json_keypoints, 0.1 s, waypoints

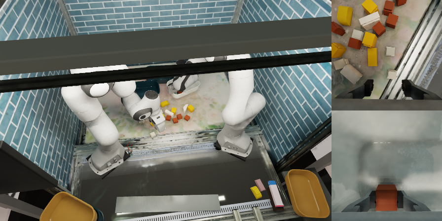R 430 -121 33, -3 -1 -100, 38 -92 0, 31. L 126 101 102, 0 1 -100, -89 -47 -1, 51. Camera -571 113 1191, 59 -8 -81, -13 -99 0
{"right": {"points": [433.8, -119.1, 153.3, 420.5, -97.1, 33.3, 439.9, -144.2, 33.3]}, "left": {"points": [125.6, 99.6, 222.0, 94.4, 84.9, 101.8, 157.1, 117.8, 102.3]}}

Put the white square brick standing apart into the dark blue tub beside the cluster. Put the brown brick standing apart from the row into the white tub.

{"right": {"points": [434.7, -118.1, 150.3, 425.5, -96.7, 30.3, 442.7, -140.4, 30.4]}, "left": {"points": [106.1, 99.2, 183.2, 72.4, 86.8, 63.2, 140.5, 111.1, 63.3]}}
